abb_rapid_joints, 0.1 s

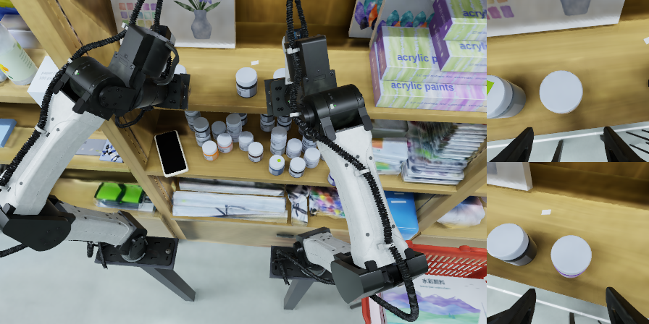R joints 22 64 88 -66 6 5, 267 -140 408, 73 19 -65, 24 -97 -1, 69. L joints -37 72 96 -74 -21 -22, 266 107 403, 70 -8 -71, -12 -99 0, 69. Camera -214 -112 946, 49 8 -87, 9 -100 -4
T_ROB_R: MoveAbsJ [21.9,63.6,88.2,-65.8,5.6,5.5], vmax, fine, tool0;
T_ROB_R: g_MoveTo 69.2;
T_ROB_L: MoveAbsJ [-36.9,71.7,96.1,-73.8,-20.7,-22.2], vmax, fine, tool0;
T_ROB_L: g_MoveTo 69.3;

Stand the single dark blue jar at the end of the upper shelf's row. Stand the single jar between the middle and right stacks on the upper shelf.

T_ROB_R: MoveAbsJ [25.9,58.8,88.8,-74.8,9.3,9.1], vmax, fine, tool0;
T_ROB_R: g_MoveTo 70.1;
T_ROB_L: MoveAbsJ [-46.3,66.9,95.7,-83.1,-26.9,-31.5], vmax, fine, tool0;
T_ROB_L: g_MoveTo 69.6;
